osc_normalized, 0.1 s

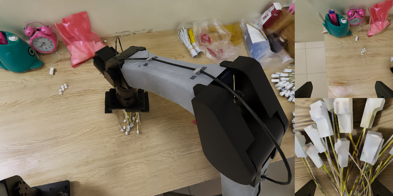R 275 33 13, -1 0 -100, 11 -99 0, 83. L 261 359 310, 45 10 -89, 22 -97 0, 92. Camera 56 10 565, 44 -7 -90, 5 -99 10

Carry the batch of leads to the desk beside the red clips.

[0.011, -0.004, 0.000, 0.000, 0.000, 0.000, -0.59, 0.000, 0.000, 0.000, 0.000, 0.000, 0.000, -1.00]
